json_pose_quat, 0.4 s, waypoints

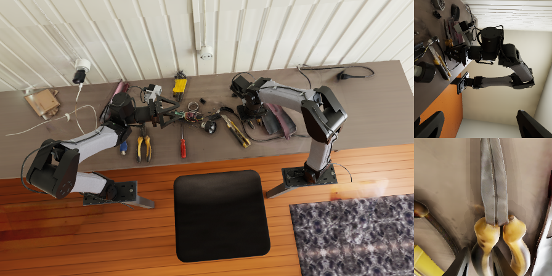R 262 -187 16, 0 -1 -100, 18 -98 1, 28. L 243 103 191, 9 -99 -12, 4 -12 99, 86. Camera -148 14 1011, 32 -2 -95, -8 -100 -1
{"right": {"position": [0.262, -0.187, 0.016], "rotation": [0.006, 0.996, 0.090, -0.001], "gripper": 0.028}, "left": {"position": [0.243, 0.103, 0.191], "rotation": [0.662, 0.748, 0.043, 0.020], "gripper": 0.086}}

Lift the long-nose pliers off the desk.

{"right": {"rotation": [0.005, 0.997, 0.083, 0.001], "gripper": 0.000}, "left": {"rotation": [0.664, 0.746, 0.040, 0.026]}}
